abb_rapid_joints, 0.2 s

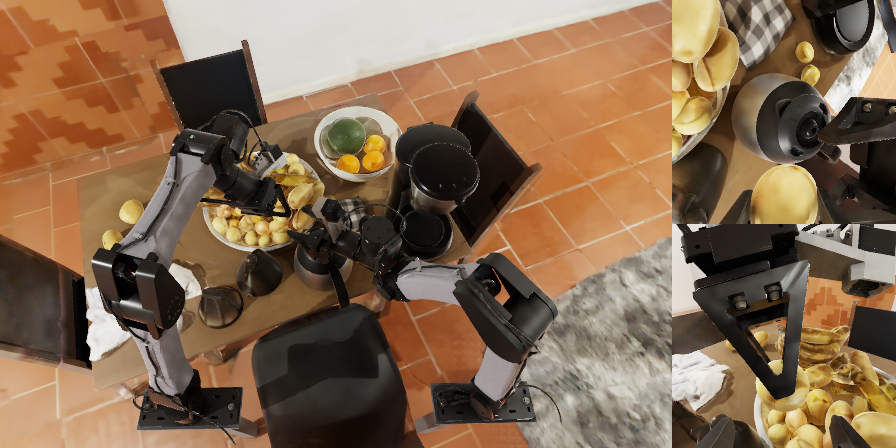R joints 42 103 49 54 -21 -1, 333 72 205, 47 88 0, 88 -47 -1, 61. L joints -15 109 110 -80 34 4, 355 116 213, -1 -57 -82, -39 -75 53, 38. Camera -103 4 934, 51 -1 -86, -2 -100 0
T_ROB_R: MoveAbsJ [41.7,103.0,48.6,54.3,-20.5,-0.8], vmax, fine, tool0;
T_ROB_R: g_MoveTo 60.5;
T_ROB_L: MoveAbsJ [-15.4,109.3,110.3,-79.8,34.3,4.1], vmax, fine, tool0;
T_ROB_L: g_MoveTo 37.6;

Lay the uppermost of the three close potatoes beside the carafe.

T_ROB_R: MoveAbsJ [42.7,105.0,51.3,53.2,-19.2,-0.9], vmax, fine, tool0;
T_ROB_R: g_MoveTo 61.4;
T_ROB_L: g_MoveTo 0.0;
